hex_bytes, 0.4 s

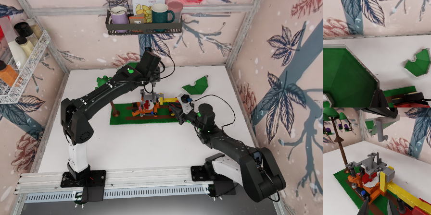R 59 701 477, -73 16 66, 67 2 74, 25. L -42 613 619, 15 59 79, 99 -11 -11, 2. Camera 893, 0 83 55, 100 0 0

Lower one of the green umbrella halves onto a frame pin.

800800800800800800BC88067F68098057FD7EDFFF
